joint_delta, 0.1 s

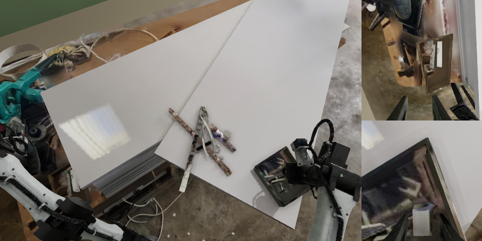R joints -2 119 129 -81 -10 -26, 458 -220 239, 33 17 -93, 43 -90 -1, 41. L joints 80 107 124 -91 -3 33, 60 607 279, 1 28 -96, 73 -66 -18, 32. Camera 97 52 970, 46 21 -86, 42 -91 0

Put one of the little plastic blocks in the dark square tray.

R499496506492488497502 L500500500500500500501
